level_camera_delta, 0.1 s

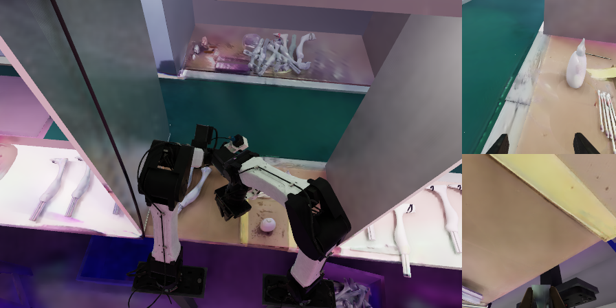R 7 832 342, -22 95 -20, 60 -3 -80, 15. L 74 833 545, 91 39 12, 14 -2 -99, 56. Camera 902, 2 82 57, 100 -3 0

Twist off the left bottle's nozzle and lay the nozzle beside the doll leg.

R494521509505504499485 L500502498499501500501
